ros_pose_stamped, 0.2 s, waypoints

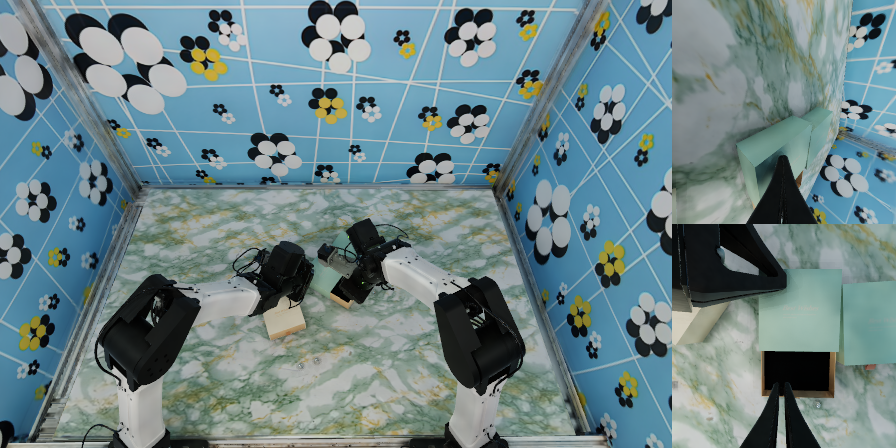R 357 -88 60, 19 33 -92, 83 -55 -2, 6. L 413 11 47, 63 -38 -68, 57 -38 73, 0. Camera -86 -48 905, 61 -1 -80, 0 -100 1
right_pose: {position: {x: 0.3574, y: -0.0878, z: 0.0596}, orientation: {x: -0.865, y: -0.462, z: -0.166, w: 0.102}}
right_gripper: {position: 0.0062}
left_pose: {position: {x: 0.4133, y: 0.0114, z: 0.0474}, orientation: {x: 0.805, y: 0.438, z: 0.202, w: 0.346}}
left_gripper: {position: 0.0000}

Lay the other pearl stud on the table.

right_pose: {position: {x: 0.3492, y: -0.1249, z: 0.0671}, orientation: {x: -0.857, y: -0.458, z: -0.206, w: 0.115}}
right_gripper: {position: 0.0032}
left_pose: {position: {x: 0.4096, y: 0.0135, z: 0.0423}, orientation: {x: 0.811, y: 0.441, z: 0.194, w: 0.332}}
